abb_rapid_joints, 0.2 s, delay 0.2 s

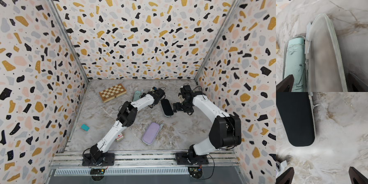R joints 6 88 66 -59 0 7, 296 -271 121, 16 1 -99, 0 -100 -1, 91. L joints -47 153 134 -52 -41 -20, 475 -34 38, 65 26 -72, -14 -88 -45, 91. Camera -145 62 870, 64 -2 -77, -1 -100 1
T_ROB_R: MoveAbsJ [6.5,88.0,66.2,-59.4,0.4,7.2], vmax, fine, tool0;
T_ROB_R: g_MoveTo 90.9;
T_ROB_L: MoveAbsJ [-47.1,153.1,134.1,-52.0,-40.7,-19.9], vmax, fine, tool0;
T_ROB_L: g_MoveTo 91.0;

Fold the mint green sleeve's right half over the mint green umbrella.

T_ROB_R: g_MoveTo 91.6;
T_ROB_L: MoveAbsJ [-46.5,150.4,130.5,-50.3,-40.5,-19.1], vmax, fine, tool0;
T_ROB_L: g_MoveTo 91.8;
